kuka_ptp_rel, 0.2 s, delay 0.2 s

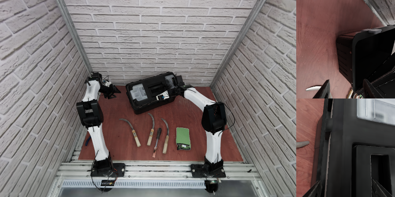R joints 20 122 104 -32 -38 -97, 477 -18 181, 26 76 -60, 64 33 69, 76. L joints 13 128 120 -68 38 -15, 498 310 166, 32 -57 -76, 27 -72 64, 52. Camera -129 75 878, 64 -1 -77, 0 -100 2

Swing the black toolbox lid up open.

R: PTP_REL {A1 -0.16, A2 -1.57, A3 -3.69, A4 4.22, A5 -0.37, A6 0.26}
R: GRIP(37.6)
L: PTP_REL {A1 -1.18, A2 -0.52, A3 -2.82, A4 3.39, A5 -0.46, A6 -2.34}
L: GRIP(51.7)
